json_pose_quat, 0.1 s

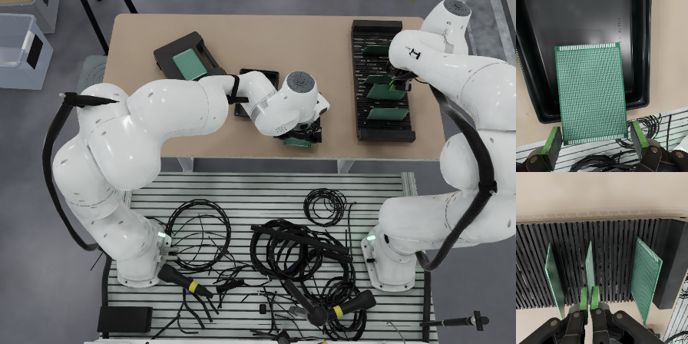R 475 -408 103, 0 11 -99, -100 3 0, 3. L 296 -97 42, -1 -8 -100, -14 -99 8, 82. Camera -215 18 1148, 35 1 -94, 2 -100 -1
{"right": {"position": [0.475, -0.408, 0.103], "rotation": [0.039, -0.696, 0.716, 0.037], "gripper": 0.003}, "left": {"position": [0.296, -0.097, 0.042], "rotation": [0.041, 0.997, -0.070, -0.004], "gripper": 0.082}}

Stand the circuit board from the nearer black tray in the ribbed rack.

{"right": {"position": [0.479, -0.409, 0.097], "rotation": [0.032, -0.694, 0.719, 0.034], "gripper": 0.000}, "left": {"position": [0.296, -0.097, 0.037], "rotation": [0.009, 0.998, -0.070, -0.003]}}
